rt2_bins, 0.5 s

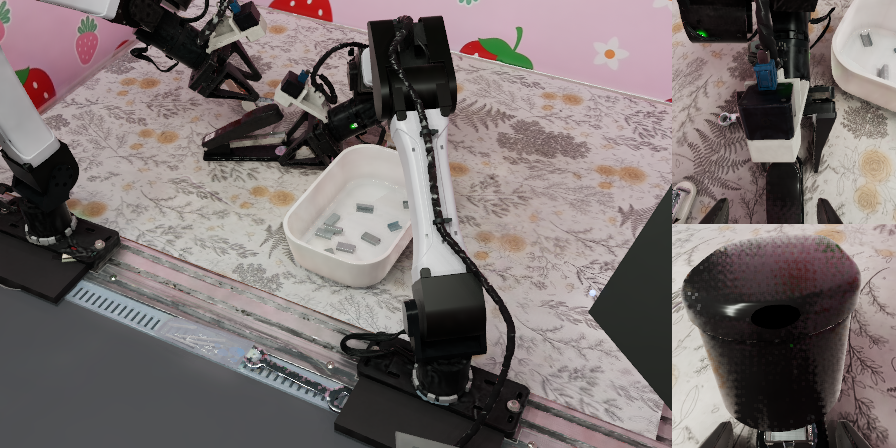R 328 92 14, -40 77 -50, 90 42 -7, 57. L 310 142 139, 37 -68 -64, -90 -43 -8, 49. Camera -535 -444 795, 65 34 -69, 45 -89 -2

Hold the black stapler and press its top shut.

0 167 115 150 122 126 102 100 137 114 134 163 148 126 255
